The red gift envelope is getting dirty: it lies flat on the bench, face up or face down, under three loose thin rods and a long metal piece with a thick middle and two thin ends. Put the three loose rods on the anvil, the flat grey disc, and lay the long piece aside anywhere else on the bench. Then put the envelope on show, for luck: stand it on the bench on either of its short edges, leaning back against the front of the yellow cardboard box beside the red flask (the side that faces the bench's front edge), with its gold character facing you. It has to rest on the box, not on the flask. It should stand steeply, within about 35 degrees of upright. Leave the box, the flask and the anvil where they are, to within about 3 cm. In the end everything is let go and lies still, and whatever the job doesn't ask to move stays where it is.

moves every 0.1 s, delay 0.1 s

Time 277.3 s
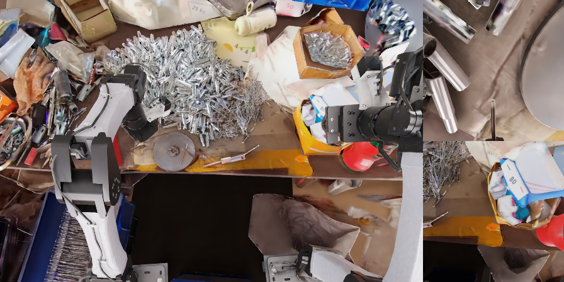C567 R569634315499588548600498506092 L451704336499600491563494423003

L546475511514548498497
L536484511513533498497
L530490513513519498497
L523492513512510498497
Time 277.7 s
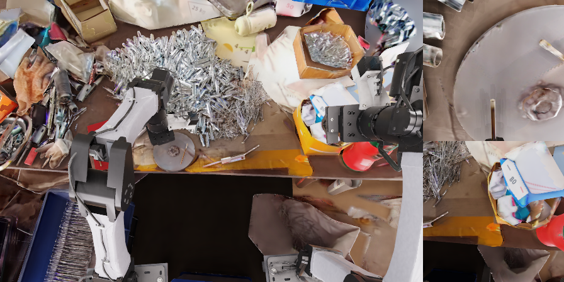C567 R569634315499588548600498506092 L463707335498600493530494405003

L518492514512505498497
L512487515511503498497
L510485514510502498497
L510485513509502498497
